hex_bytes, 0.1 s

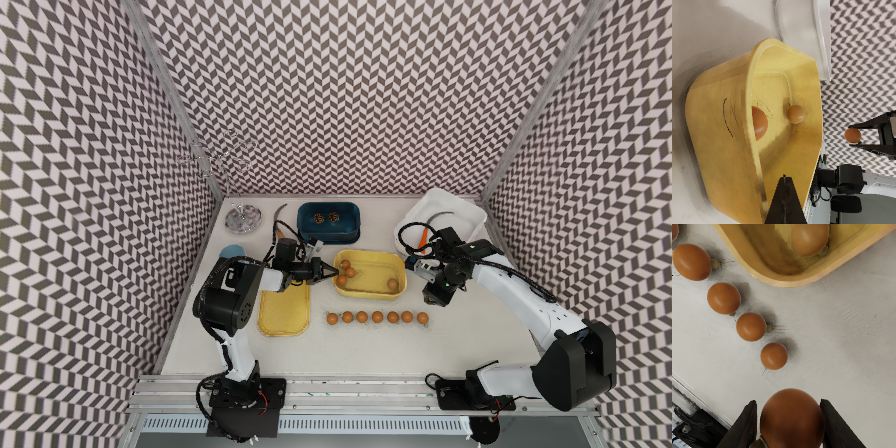R 272 750 338, -14 99 5, 60 4 80, 39. L -6 806 446, 94 32 15, 34 -92 -17, 0. Camera 882, 0 78 63, 100 0 0

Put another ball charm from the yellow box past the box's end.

74A8138427F87F07DAA3680080080080280A7FDFFF
